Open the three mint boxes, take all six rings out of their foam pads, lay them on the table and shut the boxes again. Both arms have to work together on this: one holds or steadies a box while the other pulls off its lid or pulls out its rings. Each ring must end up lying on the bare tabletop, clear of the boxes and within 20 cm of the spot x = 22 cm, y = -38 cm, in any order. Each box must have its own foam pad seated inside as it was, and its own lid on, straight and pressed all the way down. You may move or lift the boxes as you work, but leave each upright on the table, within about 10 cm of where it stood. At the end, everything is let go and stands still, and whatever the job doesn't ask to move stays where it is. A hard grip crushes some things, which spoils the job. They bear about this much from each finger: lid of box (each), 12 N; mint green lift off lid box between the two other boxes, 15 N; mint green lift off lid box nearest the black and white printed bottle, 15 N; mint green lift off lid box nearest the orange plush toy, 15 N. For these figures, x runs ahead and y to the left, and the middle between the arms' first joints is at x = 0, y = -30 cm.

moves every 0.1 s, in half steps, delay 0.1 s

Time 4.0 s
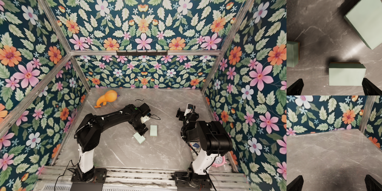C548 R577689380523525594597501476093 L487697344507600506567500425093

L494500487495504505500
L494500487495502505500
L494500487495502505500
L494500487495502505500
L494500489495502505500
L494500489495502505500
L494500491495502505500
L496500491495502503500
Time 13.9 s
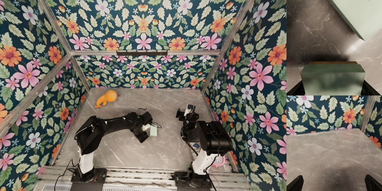C548 R575691378518527595598502481093 L488704335505600503565499424081

R418466468512450502500 L484426499506510481500
R413456474516446503500 L486436499510516467500
R408460471516444503500 L490450498512522459500
R406464468514444503500 L500462498513526452500
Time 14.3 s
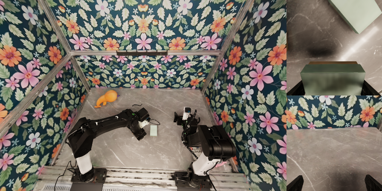C548 R566690373499526597600505500093 L485696335512599507563497423081

R403464466514444503500 L513462507516528446500
R403464466514442503500 L519458510519530442500
R403464464514442503500 L524452513521530441500
R404468460514442503500 L526448511522532439500
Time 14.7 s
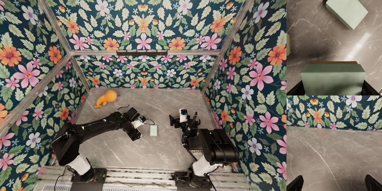C548 R552687368471522593596507529093 L481693336535593510554489417081

R402468457514442503500 L526446511522532439500
R405470456514442503500 L527446509524534437500
R407468454514442503500 L527444507524534437500
R409468453514442503500 L527440507526536436500
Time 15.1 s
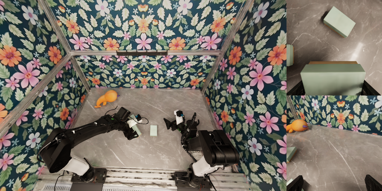C548 R539685362446518582584508553093 L481691338556582511543483411081

R407468452514442503500 L527436507526536436500
R409466454516444503500 L526434505529536434500
R410464457516444503500 L524430502531536434500
R412464459515444505500 L520428500531536434500
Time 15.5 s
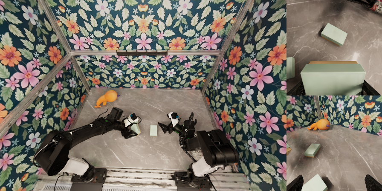C548 R528683356428515568569509572093 L481689340573567510531480407081

R414470460513444505500 L518424499533538435500
R414476458511444504500 L517426497533538435500
R417478456509446504500 L515432495533538435500
R419478454509446504500 L514440490530538436500
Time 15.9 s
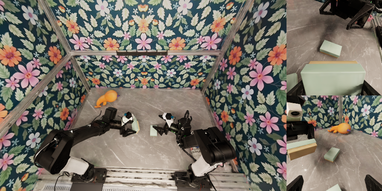C548 R514679350411509544545506589093 L482683343590542507515483403081

R425482457509448504500 L512440490531536441500
R445488467506460501500 L512440488527530452500
R454492473506466501500 L511440486526526458500
R460492474504472501500 L509444483523522464500
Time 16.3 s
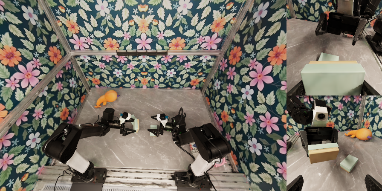C548 R505676345404507526526503596093 L483681344597524501503489401081

R460496476502472500500 L507454485518520469500
R463498479500476500500 L505460485517518475500
R470500484500480500500 L503462484516516479500
R479502490498486500500 L505468483514512482500
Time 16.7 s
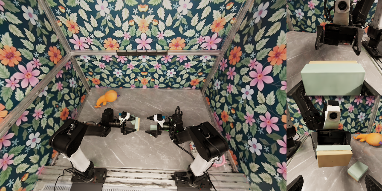C548 R499674342401505513513501599093 L485677344599511496496494400081

R489504494498492500500 L510476481510510488500
R492504499 L514480482508510491500
R494504499 L515482483507508493500
R494504499 L515484485507508495500
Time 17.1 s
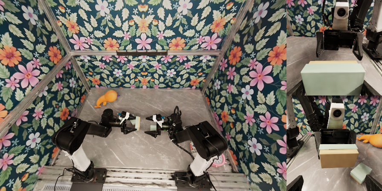C548 R498675341401505511511501599093 L486676344600508494495496400081

R494502499 L510484488507506495500
R494502499 L505484493509504496500
R494502499 L505484495509504496500
R494502499 L505484495509504496500
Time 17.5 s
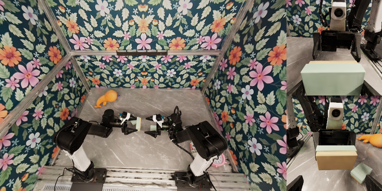C548 R498675341401505510511501599093 L487676343599508493494495400081

R494502499 L505484495509502496500
R494502501 L505484495509502496500
R496500501 L503484494509504496500
L503484494509504496500
L503484494509504496500
L503484494509504496500
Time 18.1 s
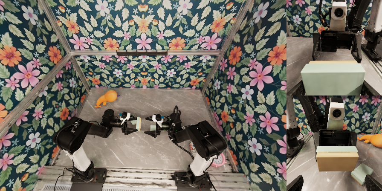C548 R498675341401505510510501600093 L487676343599508493494495400081

L503484494509504496500
L503484494509504496500
L503484494507504495500
L501486494507504497500
L501490494
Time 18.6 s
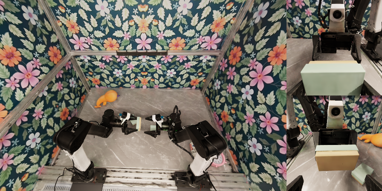C548 R498675341401505510510502600093 L487675343600507493493498400081

L501492494
L501492494
L501492494
L501492494
L501492496
L499492496
L498494498
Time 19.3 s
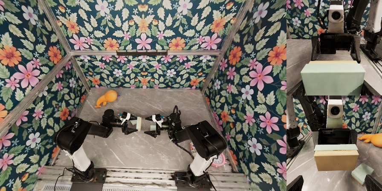C548 R498675341401505510510502600093 L488675343599507492492498400081

L498494498
L498496498
L498496498
L507496497
L515496495500502500500
L521496494
L523496498
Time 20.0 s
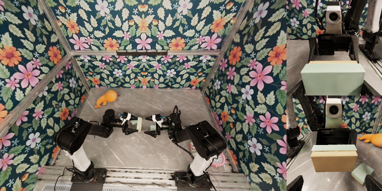C548 R498675341401505510510502600093 L490674341599506489489499401081

L522502504498498502500
L519504508
L512506510496496501500
L510512510493494503500
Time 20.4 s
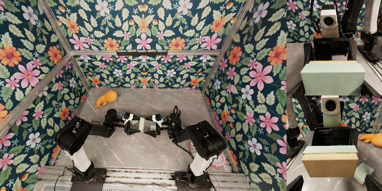C548 R498675341401505510510502600093 L493673340599506488488501401081

L513516508493494503500
L517514509493494503500
L517514509496494501500
L512510510496494501500
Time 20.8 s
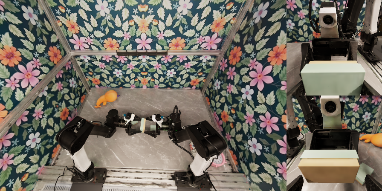C548 R498675341401505510510502600093 L495673340599506487487500401081

L506510511496494501500
L502506511498494502500
L502506511498494502500
L500508510496494501500
